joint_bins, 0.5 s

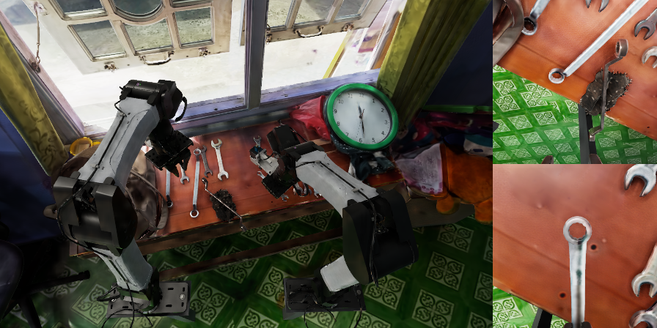R joints 20 88 58 -46 -4 -22, 288 -113 79, 20 15 -97, 67 -74 3, 7. L joints -12 101 98 -92 9 -57, 285 146 186, -12 -13 -98, 71 -70 0, 23. Camera -99 -10 848, 52 -2 -86, -3 -100 1

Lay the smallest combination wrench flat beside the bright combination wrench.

48 153 142 135 123 104 0 128 128 128 128 128 128 65
